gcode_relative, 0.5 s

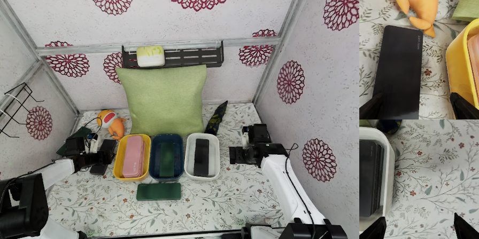R 293 -328 149, 43 0 -90, -9 -100 -4, 85. L 394 308 52, 57 -22 -79, -10 -98 20, 86. Camera -60 -60 832, 65 -2 -76, -6 -100 -3

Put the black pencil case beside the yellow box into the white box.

T1 G91 G1 X-8.7 Y-34.6 Z0.9 A-1.8 B-1.0 C-1.0 S85.7
T2 G91 G1 X-5.0 Y-2.7 Z-3.6 A-0.5 B1.7 C-0.5 S86.2
